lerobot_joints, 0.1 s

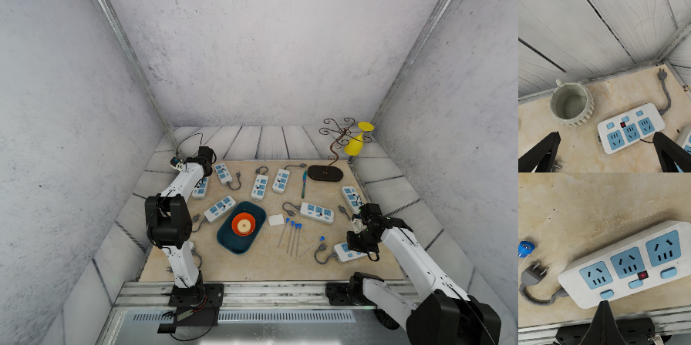R joints -10 63 40 -66 1 2, 153 -334 75, 3 -2 -100, -21 -98 1, 0. L joints -2 113 97 -53 -46 -66, 449 415 181, 29 71 -65, 94 -32 7, 95. Camera -55 60 801, 66 0 -75, -1 -100 0
{"right_j1.pos": -9.9, "right_j2.pos": 62.5, "right_j3.pos": 39.8, "right_j4.pos": -65.8, "right_j5.pos": 0.9, "right_j6.pos": 1.9, "right_grip.pos": 0, "left_j1.pos": -1.6, "left_j2.pos": 112.7, "left_j3.pos": 97.1, "left_j4.pos": -52.7, "left_j5.pos": -45.6, "left_j6.pos": -65.8, "left_grip.pos": 100}

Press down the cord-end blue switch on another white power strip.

{"right_j1.pos": -11.5, "right_j2.pos": 62.3, "right_j3.pos": 38.1, "right_j4.pos": -66.5, "right_j5.pos": 0.3, "right_j6.pos": 0.7, "right_grip.pos": 0, "left_j1.pos": -1.6, "left_j2.pos": 112.7, "left_j3.pos": 97.1, "left_j4.pos": -52.7, "left_j5.pos": -45.6, "left_j6.pos": -65.8, "left_grip.pos": 100}
